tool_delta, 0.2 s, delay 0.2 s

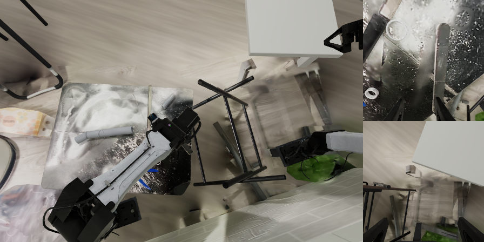R 448 429 340, -16 88 45, 95 1 32, 95. L -37 695 80, -4 100 4, 78 1 63, 42. Camera 749, 0 97 23, 100 0 0

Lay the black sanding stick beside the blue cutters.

R500500500 L504524502500495505501
